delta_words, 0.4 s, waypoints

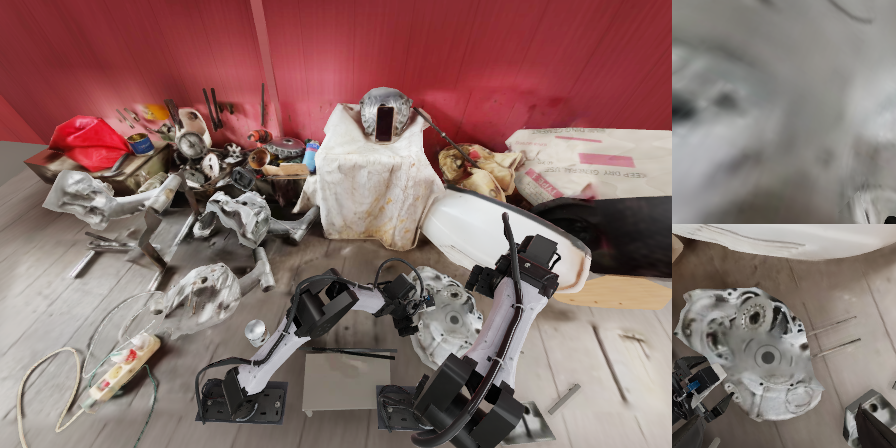R 377 631 337, 24 89 39, 85 0 -53, 91. L 237 910 391, 62 78 2, 7 -3 -100, 92. Camera 943, -2 74 68, 100 3 0

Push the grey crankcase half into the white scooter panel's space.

R tipaway 0 open 1 L right 25 up 21 away 12 tipaway 2 ccw 8 tipright 2
